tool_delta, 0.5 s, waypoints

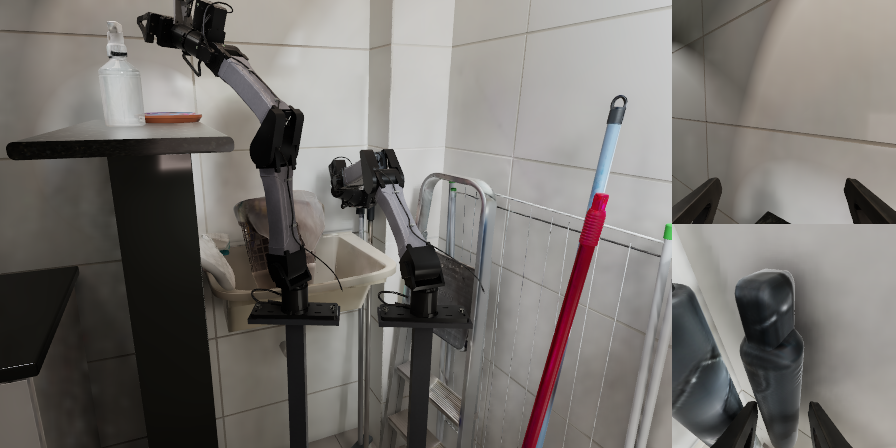R 121 341 1560, 60 38 71, 78 -7 -62, 38. L -444 -194 1198, -76 -37 53, 57 1 82, 92. Camera 476, 0 26 97, 100 0 0

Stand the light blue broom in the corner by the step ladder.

R510504497499502496499 L500500500501499500501
